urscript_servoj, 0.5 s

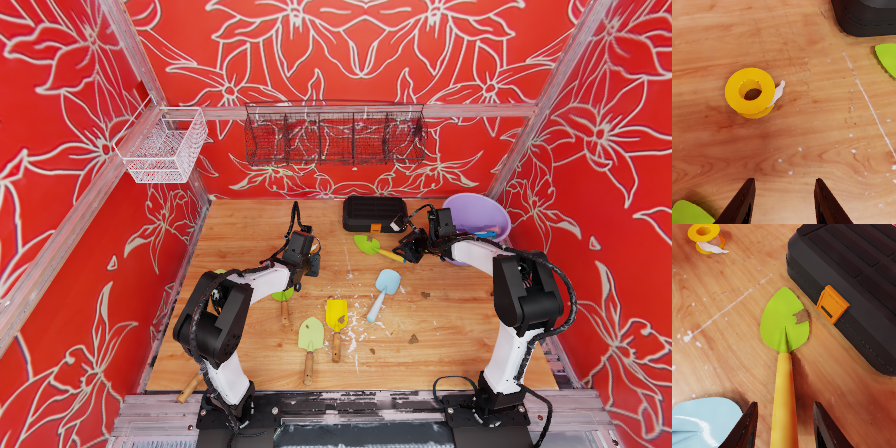R joints 9 111 70 -13 -28 -33, 450 -146 86, 44 56 -70, 79 -62 0, 41. L joints -24 101 55 -5 -8 -10, 407 151 75, 64 -13 -76, -18 -98 2, 42. Camera -129 63 894, 64 0 -77, -1 -100 0
servoj([0.1650, 1.9348, 1.2274, -0.2262, -0.4932, -0.5686]) # right
rq_move(141) # right
servoj([-0.4175, 1.7572, 0.9618, -0.0887, -0.1337, -0.1818]) # left
rq_move(139) # left

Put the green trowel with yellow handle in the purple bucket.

servoj([0.1703, 1.9984, 1.1686, -0.1047, -0.4864, -0.5654]) # right
rq_move(138) # right
servoj([-0.4175, 1.7583, 0.9620, -0.0961, -0.1337, -0.1818]) # left
